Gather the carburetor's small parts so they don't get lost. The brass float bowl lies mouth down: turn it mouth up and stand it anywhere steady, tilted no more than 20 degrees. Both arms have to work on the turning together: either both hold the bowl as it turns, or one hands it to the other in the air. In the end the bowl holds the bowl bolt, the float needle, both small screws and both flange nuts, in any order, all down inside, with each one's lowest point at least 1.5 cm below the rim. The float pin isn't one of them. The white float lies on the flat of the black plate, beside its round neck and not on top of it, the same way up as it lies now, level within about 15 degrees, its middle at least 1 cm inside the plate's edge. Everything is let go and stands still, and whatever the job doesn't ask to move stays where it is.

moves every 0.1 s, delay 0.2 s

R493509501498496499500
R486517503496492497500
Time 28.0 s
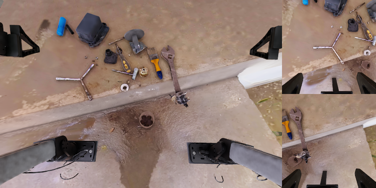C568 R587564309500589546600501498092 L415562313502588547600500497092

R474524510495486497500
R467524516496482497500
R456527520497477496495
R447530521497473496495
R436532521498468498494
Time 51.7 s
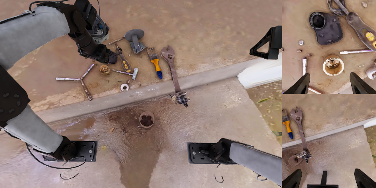C568 R586564309499589546600501499090 L450612344506598521592502462066

L471535543501521502486
L480548521496518501486
L488558503493515500486
L496555493491510499486
L500553486489507499488
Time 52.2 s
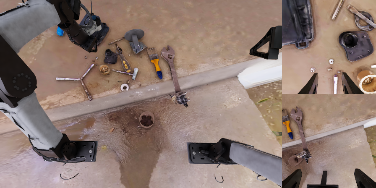C568 R586564309499589546600501499090 L437616362508596529584509447039

L502532490492503499494
L504514495496501500500
L504511495497501500500
L503511495497500500500
L502511495497500500500
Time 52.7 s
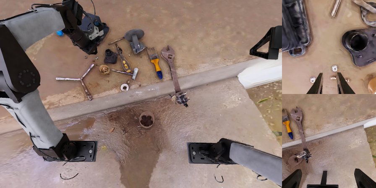C568 R586564309499589546600501499090 L437623363508596527581509442025

L502511495496500500500
L502512494496500500500
L502511495496500500500
L502511495496500500500
L502511495497500500500
L502511495497500500500
L501511494496500500500
L501512494496500500500
L502512494496500500500
L502511494496500500500
L497518493494499500500
L492526492493498500500
L502532489490500500500
L512539485488503500500
L512541485488503500500
L510536485489502500500
L504535486489501500500
L498538486489499500500
L498535487489499500500
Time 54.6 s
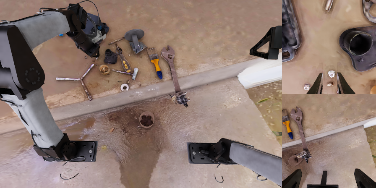C568 R586564309499589546600501499090 L438628362508597522580507441025

L499529487491499500500
L500523489492500500495
L500523488492500500495
L500522489493500500494
L500522489493500500494
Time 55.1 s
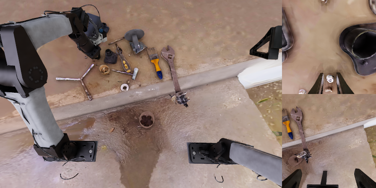C568 R586564309499589546600501499090 L438632362508598520580505441021

L500523488492500500494
L500523488492500500494
L500523489492500500494
L500523489492500500495
L500522489493500500495
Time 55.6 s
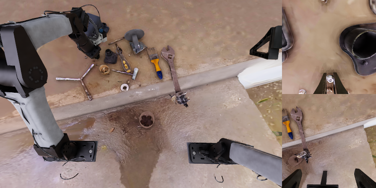C568 R586564309499589546600501499090 L438632362508598520580505441012

L500522489493500500495
L500523488492500500495
L500523488492500500507
L500523489493500500500
L501490498499499499500
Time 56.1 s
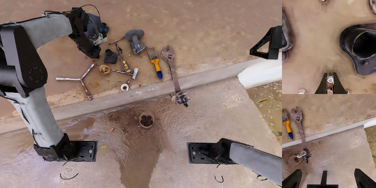C568 R586564309499589546600501499090 L438632362508598520580505441010

L501459506506499499500
L504445503506496500500
L507438497506493500500
L513464472500480499500
L521495449494470497500
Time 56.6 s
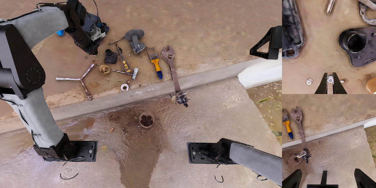C568 R586564309499589546600501499090 L438619362507597524581508442010

L524515437491463495500
L522521440491459494500
L516516452494461495500
L512511460496464496500
L508510470496472498500
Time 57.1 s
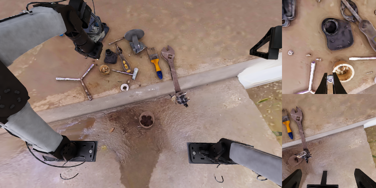C568 R586564309499589546600501499090 L448615344504597523597502475010

L504511475496478499500
L500513485495485499500
L498514492495491499500
L498513494495495500500
L498513494496497500500
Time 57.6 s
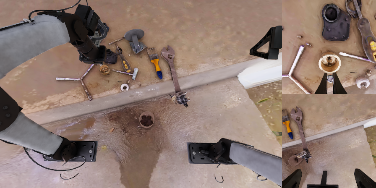C568 R586564309499589546600501499090 L451615339503597524600498497010

L499513494496497501500
L499513493496498501500
L498513493495498501500
L497513493495498501500
L498513493495498501500
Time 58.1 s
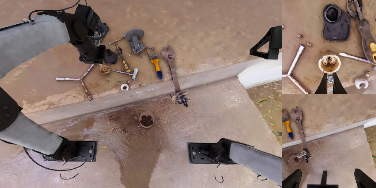C568 R586564309499589546600501499090 L451615339503597524600497499010

L499513493495498501500
L499513493496498501500
L498513493496498501500
L498513493495498501500
L498513493495498501500
L498513493495498501500
L500502500500499500500
L502491506505500499500
L502516506499500500500
L501542504492500502500
L499552498487500504500
L498556492484500505500
L498536491489500503500
L499520493493500502500
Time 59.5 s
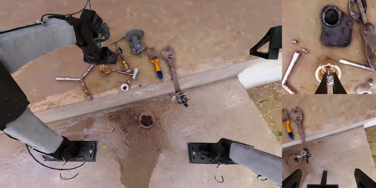C568 R586564309499589546600501499090 L452624342501598520600499499010

L499514494495500501514
L499513494495500501509
L499513494495500501500
L499513494495500501500
L499513494495500501500
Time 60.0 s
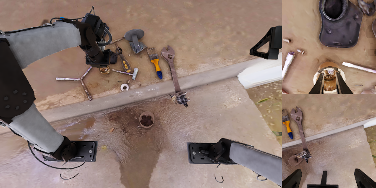C568 R586564309499589546600501499090 L452626341501598518600499499020

L499513494495500501500
L499513494496500501500
L500510495497500501500
L500506496
L501482502503500499500
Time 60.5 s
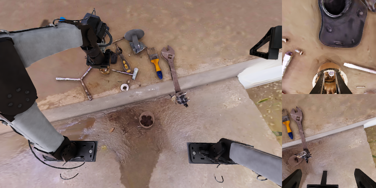C568 R586564309499589546600501499090 L452628341500599516600500499020

L502459508507500498500
L495447513508495497500
L488442516510491497500
L470466523507481498500
L455492529504472500500
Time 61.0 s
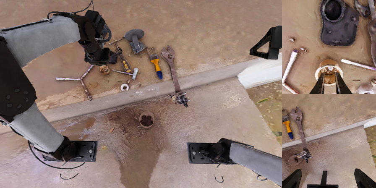C568 R586564309499589546600501499090 L451620342500599517600500500020

L445503534503464499500
L442510535502461498500
L446509533503462498505
L450506532505464498505
L462524515500472499500
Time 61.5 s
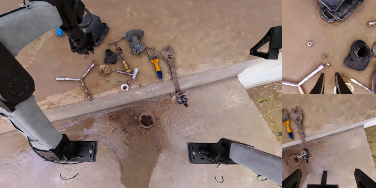C568 R586564309499589546600501499090 L432616358495597524592495540021

L472544499495480500500
L484544493494490500500
L493539489493496499500
L499515495498498499500
L503496502502499499500
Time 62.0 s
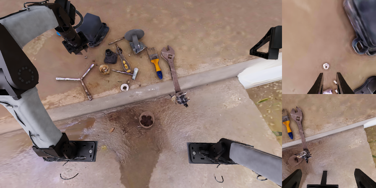C568 R586564309499589546600501499090 L422624363492597522581493559024

L503495501
L503495501
L501495501
L501495501
L501495501
L501495501
L501495501
L501495501
L501495501
L501495501
L501495501
L501495501
L500496500
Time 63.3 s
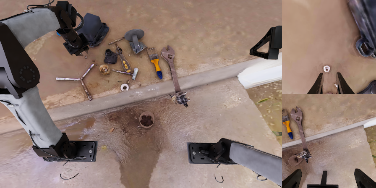C568 R586564309499589546600501499090 L422626363492597522580493560024

L504503499500501500500
L509512498498502500500
L499516496496499500500
L489521494495497500500
L488526493493497500500
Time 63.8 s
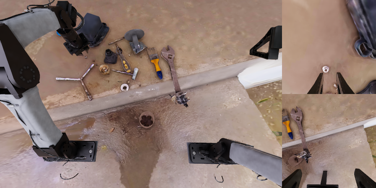C568 R586564309499589546600501499090 L423626363493597523580492559024

L491530492492498500500
L498533492491499500500
L504532492492501500500
L503525493494501500495
L501521493494501500495
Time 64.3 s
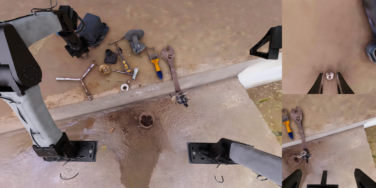C568 R586564309499589546600501499090 L421631362492598518579495561024

L501522493494501500494
L501521493494501500494
L501521493494501500494
L501521493494501500494
L501521493494501500495
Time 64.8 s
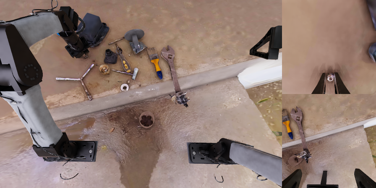C568 R586564309499589546600501499090 L421631362492598518579495561014

L501521493495501500495
L501521493495501500495
L502521493494501500495
L502521493494501500495
L501521493495500500507
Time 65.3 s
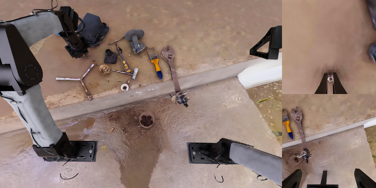C568 R586564309499589546600501499090 L421631362492598518579496561010

L501521493495501500500
L502490500500501500500
L502460508506501500500
L510446504506500500500
L518438501507500499500
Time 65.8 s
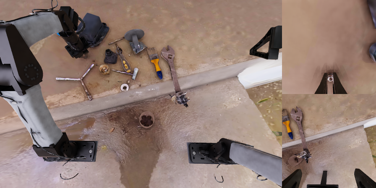C568 R586564309499589546600501499090 L421630362492598516579496561010

L534457476502496500500
L546477457499492500500
L553491447497489499500
L551500448497487499500
L541499458498487499500
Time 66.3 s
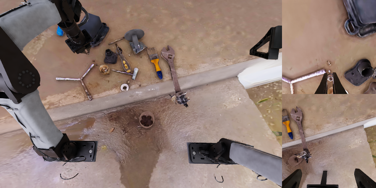C568 R586564309499589546600501499090 L433618355494598517578494562010

L532496466500487500500
L522494475501489499500
L516495479500491499500
L505497490500494500500
L499498498501496500500
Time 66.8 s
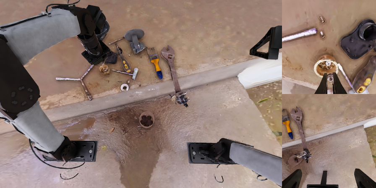C568 R586564309499589546600501499090 L452619340495599512570495571010

L496498499
L496498499
L497498498
L498498498
L498498498
L498498498
L498498498
L498498498
L498499498
L498499498
L498498498
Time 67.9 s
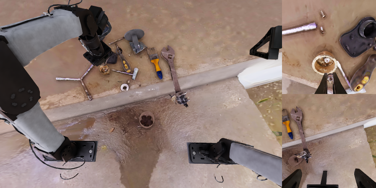C568 R586564309499589546600501499090 L453619340495599512568494573010

L498498498
L498498498
L501494497501501501500
L505491497502502500500
L496512495496500502500
L487534493489498505500
L487539492488498505500
L489541491487498505500
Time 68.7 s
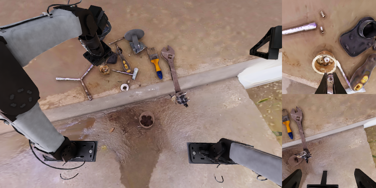C568 R586564309499589546600501499090 L453619340495599512568495573010

L494527492491500504500
L499517494494501503500
L500512495496501502514
L499512495496501502509
L498512495496500502500
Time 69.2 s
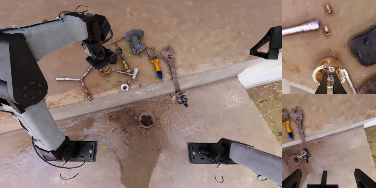C568 R586564309499589546600501499090 L451626339493600504567502574015

L498512495496500502500
L498512495496500502500
L498512495496500502500
L498512495496500502500
L498511495496500502500
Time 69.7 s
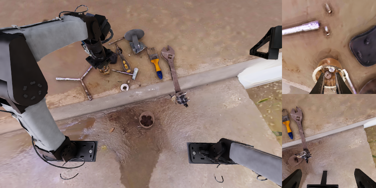C568 R586564309499589546600501499090 L451627339493600504567502574020

L498508496497501502500
L501481503503501500500
L504455510508501497500
L496444517510497497500
L490435527514493496500
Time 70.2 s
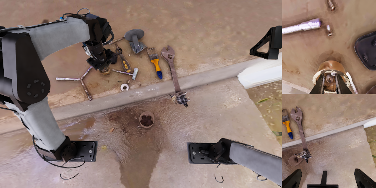C568 R586564309499589546600501499090 L451628337491600499567507574020

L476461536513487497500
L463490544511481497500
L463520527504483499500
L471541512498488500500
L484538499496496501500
